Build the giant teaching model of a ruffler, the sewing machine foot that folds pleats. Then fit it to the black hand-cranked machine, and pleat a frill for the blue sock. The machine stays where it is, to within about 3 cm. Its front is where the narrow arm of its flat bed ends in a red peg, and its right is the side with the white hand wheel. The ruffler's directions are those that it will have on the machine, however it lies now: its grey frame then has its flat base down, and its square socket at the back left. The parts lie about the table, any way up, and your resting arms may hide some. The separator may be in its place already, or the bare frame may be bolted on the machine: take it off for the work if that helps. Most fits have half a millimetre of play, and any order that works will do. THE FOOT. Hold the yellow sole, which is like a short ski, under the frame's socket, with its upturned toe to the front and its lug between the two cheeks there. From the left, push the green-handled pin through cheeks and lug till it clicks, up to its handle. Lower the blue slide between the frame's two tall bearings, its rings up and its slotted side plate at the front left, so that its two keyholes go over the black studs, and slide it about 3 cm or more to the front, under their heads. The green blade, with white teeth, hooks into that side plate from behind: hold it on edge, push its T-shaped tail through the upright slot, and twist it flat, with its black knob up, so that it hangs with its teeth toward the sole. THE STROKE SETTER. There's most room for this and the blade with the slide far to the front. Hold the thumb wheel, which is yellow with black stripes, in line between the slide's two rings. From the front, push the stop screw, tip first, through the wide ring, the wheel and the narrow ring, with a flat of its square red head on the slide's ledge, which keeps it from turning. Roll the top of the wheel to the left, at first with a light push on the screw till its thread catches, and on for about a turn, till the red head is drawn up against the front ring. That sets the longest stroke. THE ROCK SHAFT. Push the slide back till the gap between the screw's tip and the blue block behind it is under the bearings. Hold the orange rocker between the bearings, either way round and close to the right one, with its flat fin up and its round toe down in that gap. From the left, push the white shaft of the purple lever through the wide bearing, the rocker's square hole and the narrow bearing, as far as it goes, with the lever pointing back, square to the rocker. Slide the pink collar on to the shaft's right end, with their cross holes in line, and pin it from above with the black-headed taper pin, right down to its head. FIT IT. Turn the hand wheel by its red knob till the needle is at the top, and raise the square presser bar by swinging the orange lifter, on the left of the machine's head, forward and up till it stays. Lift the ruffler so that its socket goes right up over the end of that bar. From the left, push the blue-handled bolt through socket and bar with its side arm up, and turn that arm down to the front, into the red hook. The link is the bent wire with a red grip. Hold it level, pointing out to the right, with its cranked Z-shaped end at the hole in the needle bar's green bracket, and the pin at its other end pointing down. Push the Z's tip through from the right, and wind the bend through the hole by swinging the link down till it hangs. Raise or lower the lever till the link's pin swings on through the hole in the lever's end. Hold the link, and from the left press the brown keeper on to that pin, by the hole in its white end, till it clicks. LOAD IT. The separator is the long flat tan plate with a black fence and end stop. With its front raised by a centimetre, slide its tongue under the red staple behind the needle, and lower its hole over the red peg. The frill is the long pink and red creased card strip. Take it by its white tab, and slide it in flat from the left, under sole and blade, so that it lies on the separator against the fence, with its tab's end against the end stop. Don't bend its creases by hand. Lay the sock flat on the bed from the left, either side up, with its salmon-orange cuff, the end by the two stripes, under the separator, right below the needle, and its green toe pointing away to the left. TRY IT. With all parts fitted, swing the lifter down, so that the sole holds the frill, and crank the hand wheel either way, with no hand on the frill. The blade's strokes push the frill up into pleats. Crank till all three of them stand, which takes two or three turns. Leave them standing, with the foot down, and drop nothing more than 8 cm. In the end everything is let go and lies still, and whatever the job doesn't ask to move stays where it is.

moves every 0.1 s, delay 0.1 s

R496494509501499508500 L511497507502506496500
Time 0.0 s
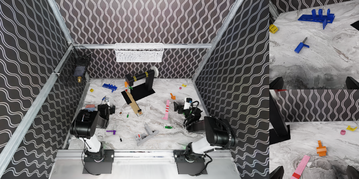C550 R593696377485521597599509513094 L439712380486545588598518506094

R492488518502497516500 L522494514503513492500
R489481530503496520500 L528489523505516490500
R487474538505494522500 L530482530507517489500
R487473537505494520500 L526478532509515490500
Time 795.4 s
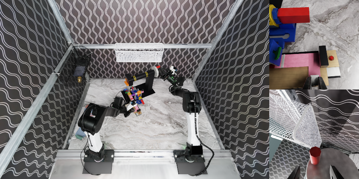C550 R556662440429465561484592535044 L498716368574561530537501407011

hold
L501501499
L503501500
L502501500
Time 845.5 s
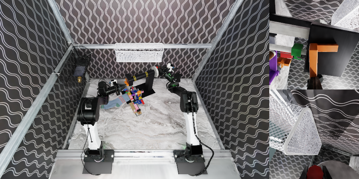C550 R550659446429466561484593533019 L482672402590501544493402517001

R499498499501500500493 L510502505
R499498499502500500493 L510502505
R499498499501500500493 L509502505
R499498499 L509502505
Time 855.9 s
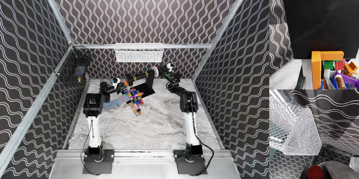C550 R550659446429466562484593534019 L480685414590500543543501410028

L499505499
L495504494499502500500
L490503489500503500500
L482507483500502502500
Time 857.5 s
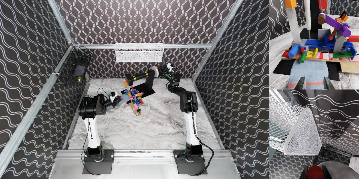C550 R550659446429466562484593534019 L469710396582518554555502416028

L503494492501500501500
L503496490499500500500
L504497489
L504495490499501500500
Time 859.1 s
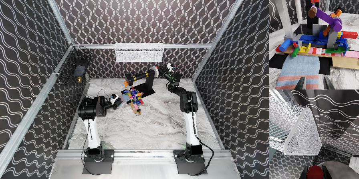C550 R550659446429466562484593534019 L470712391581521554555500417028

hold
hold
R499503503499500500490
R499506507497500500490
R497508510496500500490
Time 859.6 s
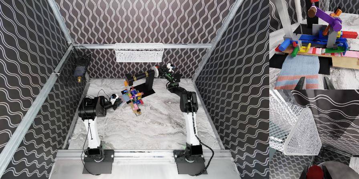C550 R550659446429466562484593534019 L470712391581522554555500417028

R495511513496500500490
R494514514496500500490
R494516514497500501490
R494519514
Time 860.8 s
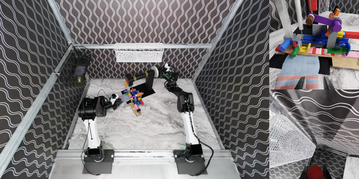C550 R547665452428469562486594531019 L470712391581522554555500417028

R498533507500500501490
R500535504500501501490
R502538501501501501490
R503541498
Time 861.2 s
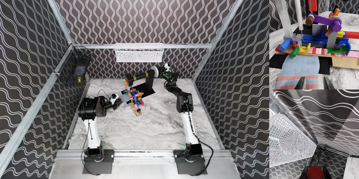C550 R547665453427467560485593533019 L470712391581522554555500417028

R505544494502501501490
R507545490
R509546486
R510546484500498498490
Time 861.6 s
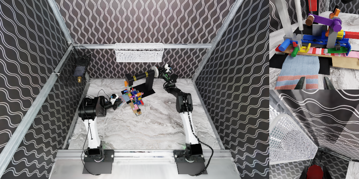C550 R547666452432462563483591537019 L470712391581522554555500417028

R500500500500500500490
R500500500
R500495501
R500496501
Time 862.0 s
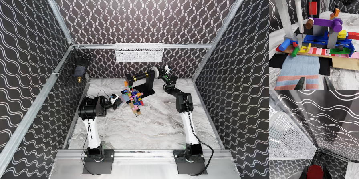C550 R548667451433463564484592537019 L470712391581522554555500417028

R500496501
R500496501
R500496501
R500496501
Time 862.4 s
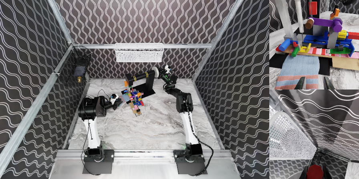C550 R548667451433462564484592537019 L470712391581522554555500417028

R500498501
hold
hold
R498515506494498498490
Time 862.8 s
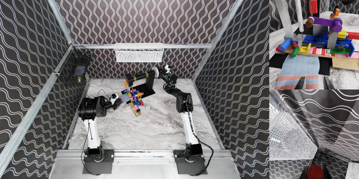C550 R548666451433462563484591538019 L470712391581522554555500417028

R497530510488497496490
R495540512484496495490
R493554515481497495490
R491568517478497496490
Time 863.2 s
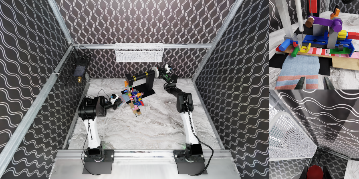C550 R548666451430464562485592536019 L470712391581522554555500417028

R491570517478498496490
R492574514480499497490
R493573513481500498490
R494572512482501498490
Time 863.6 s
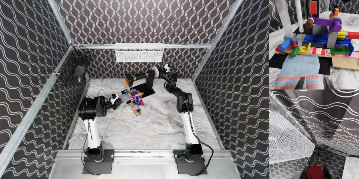C550 R547667452428468561486594532019 L470712391581522554555500417028

R494570512482501498490
R495575511482501498490
R495575511482501498490
R495575511482501498490
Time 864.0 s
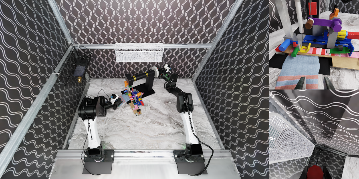C550 R547668452428468561486594532019 L470712391581521554555500417028

R495574511482501498490
R495574511482501498490
R495574511482501498490
R495574511482501498490
R495574511482501498490
R495574511482501498490
R495574511482501498490
R495574511482501498490
R495574511482501498490
R495574511482501498490
R495574511482501498490
R500500500500500500490
hold
R499503501
R500503501
R500503501
R500503501
R500504501
R500504501
R500503501
R498512502499502501490
R496521502499503502490
R495535504495502501490
R495550505490501500490
R494564506486501500490
R494565506486501500490
R496565505487501500490
R499563504489502500490
R500557500491502501490
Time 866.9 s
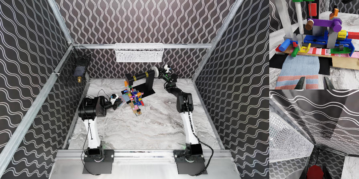C550 R547669452428469562486594531019 L470712391581521554555500417028

R502551497494502501490
R503542493497502501490
R505533490499502502490
R506527487500502502490
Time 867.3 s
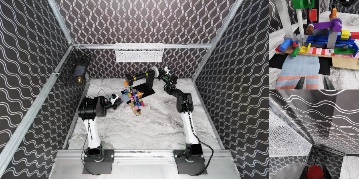C550 R547673451429469563486594531019 L470712391582521554555500417028

R506521487500501501490
R505516488500501501490
R504513492
R504511491
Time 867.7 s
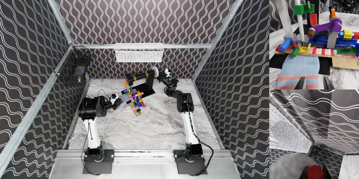C550 R549677448430466563485593533019 L470712391582521554555500417028

R504509491
R504507489500500500490
R505505489
R504504490
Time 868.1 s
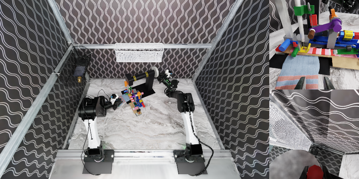C550 R550678446430466563485593533019 L470712391582521554555500417028

R504504492
R503503494
R503503494
R503503494
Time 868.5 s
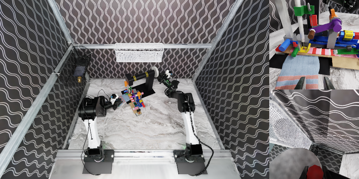C550 R550678445430467563485593533019 L470712391582521554555500417028

R503503495
R502503496
R501503498
R501503498
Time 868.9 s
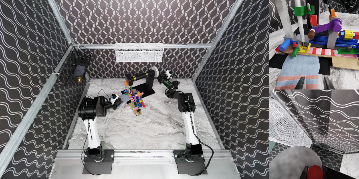C550 R551678444430466563485593534019 L470712391582521554555500417028

R500503500
R500502500
R500503501
R500503501
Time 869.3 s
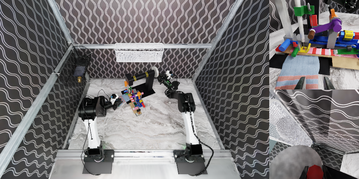C550 R551678443430465563485593534019 L470712391582521554555500417028

R500502500
R500502500
R500502500
R500502500
R500502500
R502499495500500500490
R505496489501501500490
R507488485503501500490
R507481483505501501490
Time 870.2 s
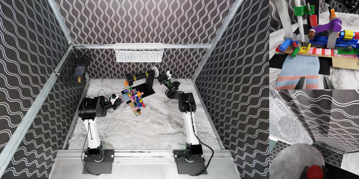C550 R552677441430466563485593534019 L470712391582521554555500417028

R508469482508501501490
R508457480512501502490
R508440478517502502490
R509424476522503503490
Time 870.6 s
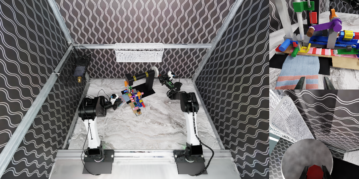C550 R554674437431466563485593533019 L470712391582521554555500417028

R507429480521503503490
R505430483520502502490
R502434486518502502490
R500444491515501501490
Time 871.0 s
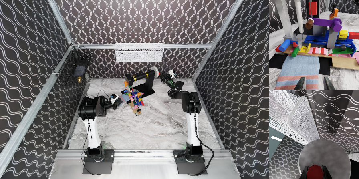C550 R555667435431464563484592536019 L470712391582521554555500417028

R497448496512501501490
R495455502509500500490
R493462508505500500490
R493467507505500500490
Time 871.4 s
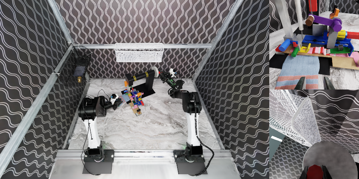C550 R555664436431463563484592536019 L470712391582521554555500417028

R493476510502500499490
R492482511501500499490
R491485513500500499490
R493489510
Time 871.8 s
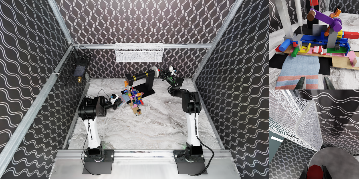C550 R553661439431464563484592535019 L470712391582521554555500417028

R493492510
R493494510501499500490
R492496511
R492498511
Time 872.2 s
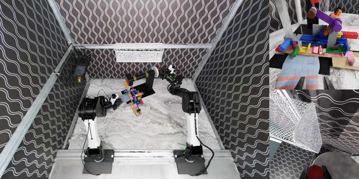C550 R552659441431466564485593533019 L470712391582521554555500417028

R492500511502499500490
R493500510
R494501507
R495501505
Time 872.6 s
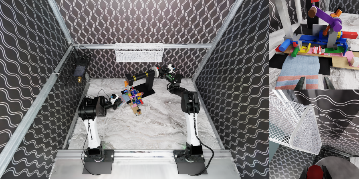C550 R551659443431466564485593533019 L470712391582521554555500417028

R496501504
R496501504
R496501504
R496501502
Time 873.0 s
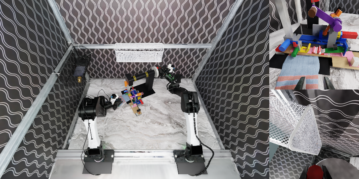C550 R551659444431466564485593533019 L470712391582521554555500417028

R497501500
R498501499
R498501499
R498501499
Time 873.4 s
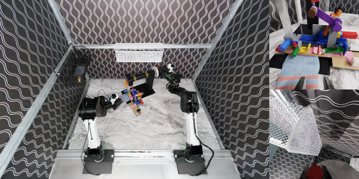C550 R551659445431466563485593534019 L470712391582521554555500417028

R498501499
R499501499
R499501499
R499501499
R499501499
R499501499
R496505505499500500490
R493508511
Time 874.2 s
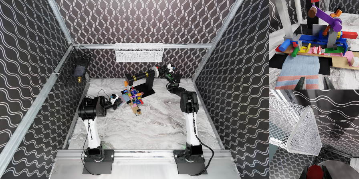C550 R550659445431465563485593534019 L470712391582521554555500417028

R491515517497499499490
R490523519494499499490
R489535519490499498490
R490546519487499497490
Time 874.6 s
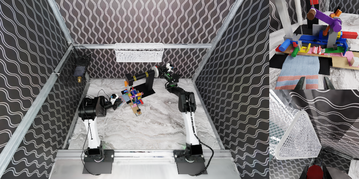C550 R549660449431463562484592537019 L470712391582521554555500417028

R491546517486499497490
R491557516483499497490
R491568515480498496490
R491577515478498496490
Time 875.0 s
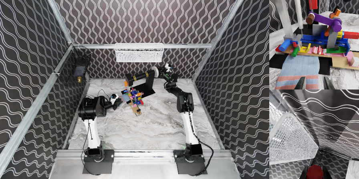C550 R548664451430464562484592536019 L470712391582521554555500417028

R492572513479498497490
R494568509481498497490
R495562509481499498490
R497556506484500498490
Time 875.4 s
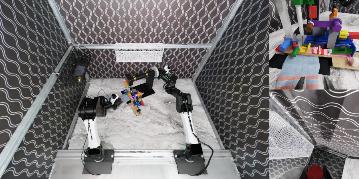C550 R547671452430466562485593534019 L470712391582521554555500417028

R500551503487500499490
R502543498490501499490
R504535494494501499490
R506527489496501500490
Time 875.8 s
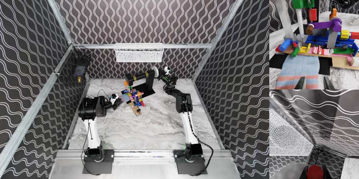C550 R548674451430465562484592535019 L470712391582521554555500416028

R507518487497502500490
R508512485497502500490
R508506484497502499490
R508500484497502499490
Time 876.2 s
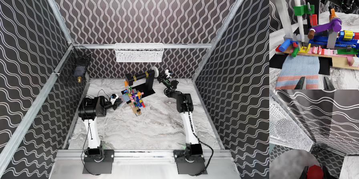C550 R550677446430462561483591537019 L470712391582521554555500416028

R509496483498501499490
R509488482499501499490
R509481481501501499490
R509468480504502500490
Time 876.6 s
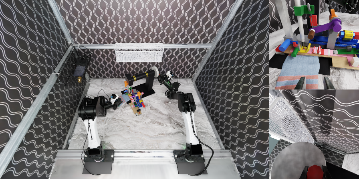C550 R552677441431463562483591537019 L470712391582521554555500416028

R510456479508502500490
R510439477513503501490
R510422475518503502490
R509426478518503502490
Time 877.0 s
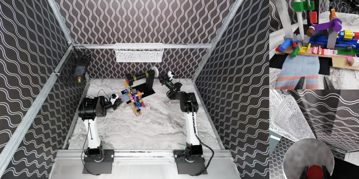C550 R554674437431464562484592536019 L470712391582521554555500416028

R508430480518503502490
R506425481518503502490
R506426482518503502490
R506427482518503502490
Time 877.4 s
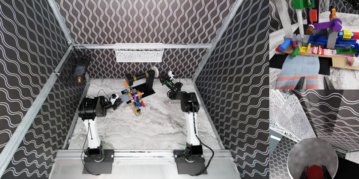C550 R555673436431464562484592536019 L470712391582521554555500416028

R506428483518503502490
R506428483518503502490
R506428483518503502490
R506428483518503502490
R506428483518503502490
R506429483518503502490
R506428483518503502490
R506428483518503502490
R506429483518503502490
R506429483518503502490
R506428483518503502490
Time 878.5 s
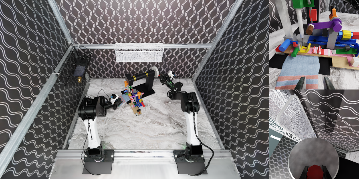C550 R555673436431464562484592536019 L470712391582521554555500416028

R500500500500500500490
R500500500
hold
hold
